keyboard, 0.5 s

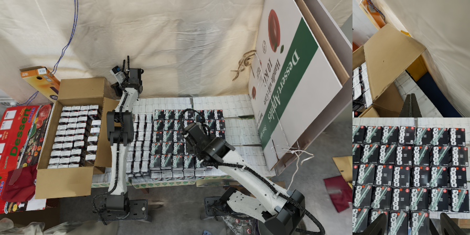R 93 776 324, -2 82 56, 100 0 4, 67. L -351 877 689, -86 37 36, 48 33 81, 0. Camera 967, 0 87 49, 100 0 0

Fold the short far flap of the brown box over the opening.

L> a3 f16 w2 k1 q1 j2
